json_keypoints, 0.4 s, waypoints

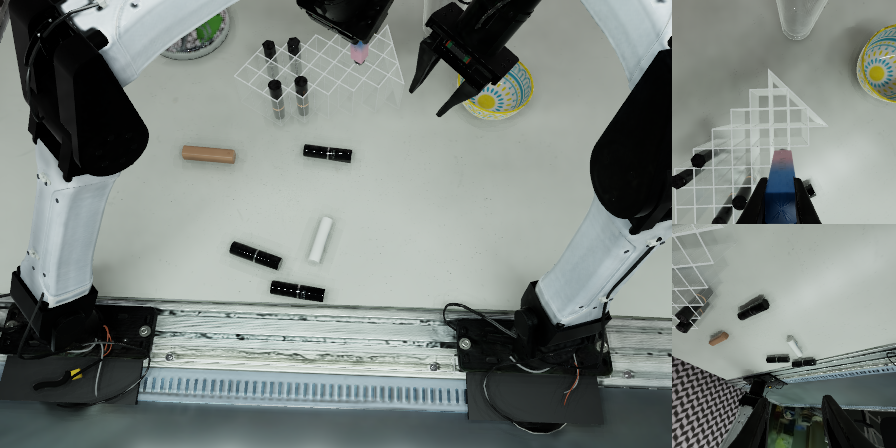R 267 -147 185, -22 41 -89, -62 -76 -20, 40. L 383 -58 171, 36 -25 -90, -56 -83 1, 19. Camera -118 -41 699, 38 1 -92, 4 -100 1
{"right": {"points": [293.5, -195.9, 291.4, 286.1, -123.8, 191.2, 248.6, -169.2, 179.3]}, "left": {"points": [339.7, -27.8, 279.1, 372.0, -73.6, 171.3, 393.5, -41.5, 171.0]}}

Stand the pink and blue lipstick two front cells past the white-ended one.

{"right": {"points": [293.5, -195.9, 291.4, 286.2, -123.6, 191.2, 248.4, -169.4, 179.2]}, "left": {"points": [340.2, -27.5, 261.4, 371.6, -62.3, 150.3, 385.1, -41.3, 150.3]}}
